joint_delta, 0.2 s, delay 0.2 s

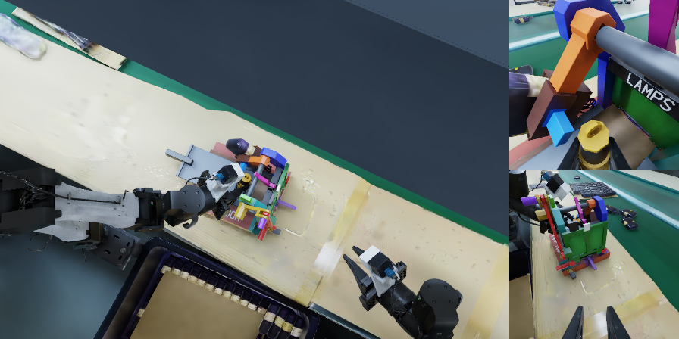R joints 27 49 33 -14 -35 -19, 209 -170 203, 37 84 -41, 91 -41 0, 23. L joints -56 83 25 34 -20 -10, 264 105 106, 77 -50 -39, -54 -84 1, 27. Camera 64 -26 1053, 24 12 -96, 45 -89 0

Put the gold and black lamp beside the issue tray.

R500500500500500500501 L501502499510492503473
